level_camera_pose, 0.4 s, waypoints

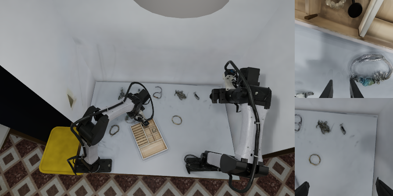R 348 673 369, -3 88 48, 100 2 4, 92. L -83 945 398, -6 98 18, -76 7 -65, 22. Camera 980, -1 88 47, 100 1 0
R587668342497588548600502504092 L479736350494598518424507435022

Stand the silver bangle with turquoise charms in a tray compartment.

L477741347489599514424501435022
